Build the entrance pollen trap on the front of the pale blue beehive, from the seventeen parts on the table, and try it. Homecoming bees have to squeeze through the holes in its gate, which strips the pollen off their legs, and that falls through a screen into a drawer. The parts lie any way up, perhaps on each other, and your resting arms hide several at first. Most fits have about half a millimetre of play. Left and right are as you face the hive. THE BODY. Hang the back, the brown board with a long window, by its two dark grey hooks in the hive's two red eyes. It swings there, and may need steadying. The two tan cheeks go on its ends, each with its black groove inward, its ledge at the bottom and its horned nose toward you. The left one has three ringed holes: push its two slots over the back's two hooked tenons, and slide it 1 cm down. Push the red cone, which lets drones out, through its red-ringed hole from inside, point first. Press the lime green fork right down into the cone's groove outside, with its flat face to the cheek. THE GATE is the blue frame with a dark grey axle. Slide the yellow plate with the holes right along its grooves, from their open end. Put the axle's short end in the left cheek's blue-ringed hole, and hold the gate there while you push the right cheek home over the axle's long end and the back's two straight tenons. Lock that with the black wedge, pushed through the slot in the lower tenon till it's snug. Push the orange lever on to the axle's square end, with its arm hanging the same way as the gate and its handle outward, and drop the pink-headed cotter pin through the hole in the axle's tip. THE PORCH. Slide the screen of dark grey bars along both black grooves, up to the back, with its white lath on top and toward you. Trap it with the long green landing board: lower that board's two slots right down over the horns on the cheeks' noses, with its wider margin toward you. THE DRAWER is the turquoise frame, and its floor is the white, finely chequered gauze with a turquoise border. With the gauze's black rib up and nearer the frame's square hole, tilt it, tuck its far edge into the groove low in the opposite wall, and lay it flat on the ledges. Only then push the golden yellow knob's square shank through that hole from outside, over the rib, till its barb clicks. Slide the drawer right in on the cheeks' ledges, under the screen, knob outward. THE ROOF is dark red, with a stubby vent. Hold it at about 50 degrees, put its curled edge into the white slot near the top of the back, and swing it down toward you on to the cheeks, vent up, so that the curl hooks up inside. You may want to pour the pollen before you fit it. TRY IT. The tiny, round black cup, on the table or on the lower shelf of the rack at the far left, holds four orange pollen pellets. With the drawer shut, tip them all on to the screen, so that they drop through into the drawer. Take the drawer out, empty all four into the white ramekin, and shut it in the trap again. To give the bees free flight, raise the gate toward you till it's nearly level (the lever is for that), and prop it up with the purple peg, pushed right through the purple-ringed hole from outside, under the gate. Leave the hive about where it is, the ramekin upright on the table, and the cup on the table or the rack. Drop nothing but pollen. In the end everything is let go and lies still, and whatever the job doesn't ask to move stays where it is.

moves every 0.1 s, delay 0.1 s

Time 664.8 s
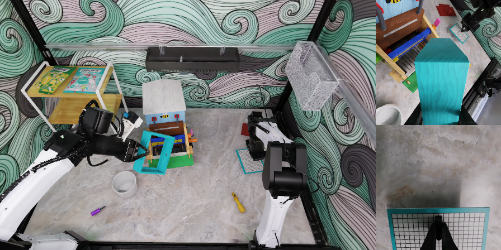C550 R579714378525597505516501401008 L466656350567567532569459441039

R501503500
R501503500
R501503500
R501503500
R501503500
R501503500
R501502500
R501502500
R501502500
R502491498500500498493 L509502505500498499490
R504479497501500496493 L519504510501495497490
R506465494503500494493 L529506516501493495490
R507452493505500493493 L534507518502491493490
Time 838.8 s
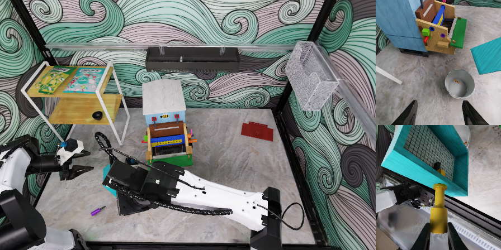C550 R458664303456589511586538534022 L415673349576552540541511409058

R526532478500505476490
R523529488502505479490
R527533492505505477490
R531535496508506475490
R529531499508505478490
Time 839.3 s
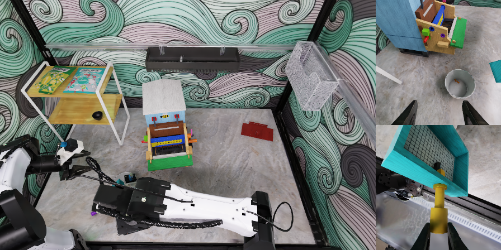C550 R463671296472595513592523532022 L415673349576552540541511409058

R533536498510504474490
R537536499512504472490
R542536500515504470490
R545535500517503469490
R546531506519503470490
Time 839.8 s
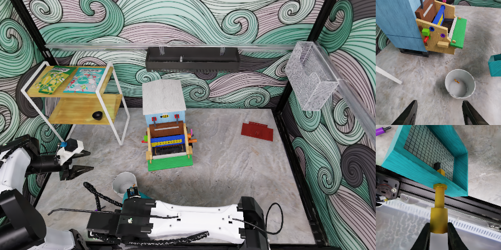C550 R470683292494597523595499532022 L415673349576552540541511409058

R544527510521503471490
R541527518524505472490
R539527524526506472490
R537527529527506473490
R536524531528506474490
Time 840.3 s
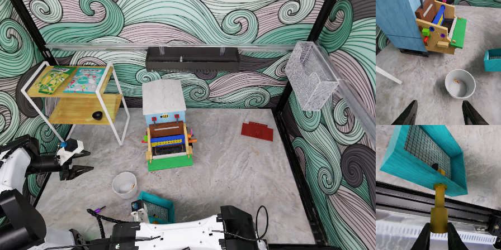C550 R477695293514590541593474525022 L415673349576552540541511409058

R535519531529504475490
R534515530530502476490
R533512529530500477490
R532508528530499477490
R528505527529497478490
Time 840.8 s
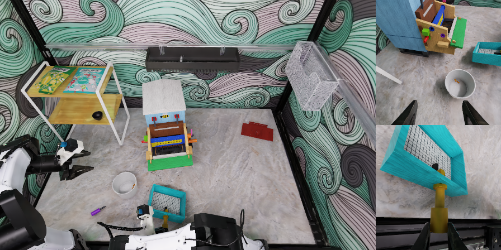C550 R483706300530574560589455511022 L415673349576552540541511409058

R526502526528496479490
R525499524527494479490
R523496522525493480490
R520493519522493481490
R518491517520493482490
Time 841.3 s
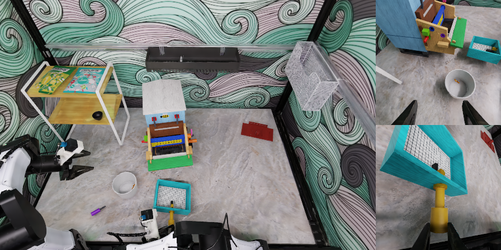C550 R487713306535556575584446501022 L415673349576552540541511409058

R517490516518493482490
R517490515518492481490
R516490514517493481490
R515490513516492481490
R515489513516492481490
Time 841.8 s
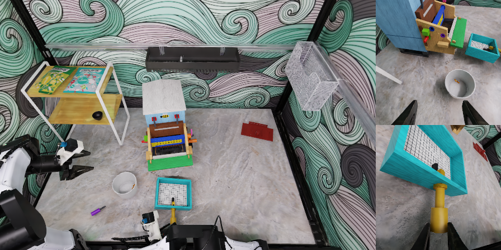C550 R488715308534548581583444498022 L415673349576552540541511409058

R515487512514493482490
R513486510512493482490
R512485508510494483490
R512484508509495483490
R512485507509495483490
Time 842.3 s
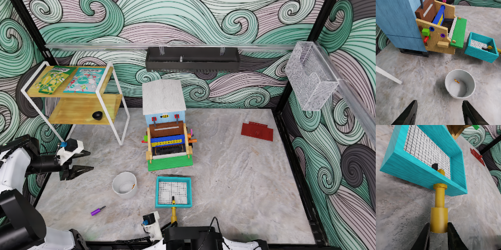C550 R488716309533543584583444497022 L415673349576552540541511409058

R513485507509495482490
R513485506508496482490
R513483505506497484490
R511482504504498486490
R510484502502499489490
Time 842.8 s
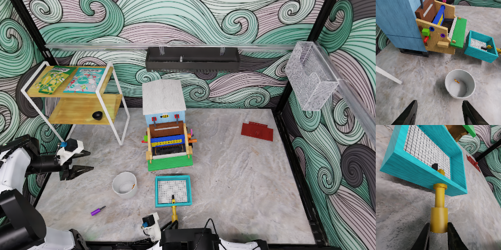C550 R489715311532536588579438496022 L415673349576552540541511409058

R509487501501500490490
R508490500500500492490
R507492500500501494490
R506493500500501494490
R506493500500501495490
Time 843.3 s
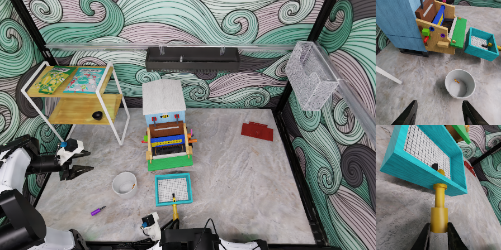C550 R490714311533533588576435496022 L415673349576552540541511409058

R505493500500501495490
R505493500500501495490
R505494500500501495490
R505494500500501495490
R505493500500501495490
R505493500500501495490
R505493500500501495490
R505494500500501495490
R506494500500501495490
R506494500500500495490
R506494499500500495490
R507493501500500493490
R507492502499500492490
R508490505499500490490
R509489506498499488490
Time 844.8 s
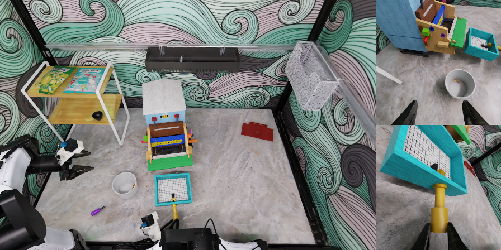C550 R490713311533533588576435497022 L415673349576552540541511409058

R509487508498499487490
R510486510498499486490
R509485509498499487490
R509484508499498487490
R508484505500498489490
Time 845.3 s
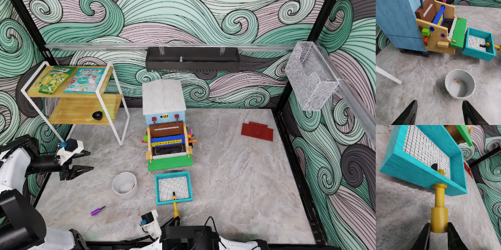C550 R491713313535533587570429499022 L415673349576552540541511409058

R507484504500498491490
R506485504501499492490
R506485504501499493490
R506485504501499493490
R506485504501499493490
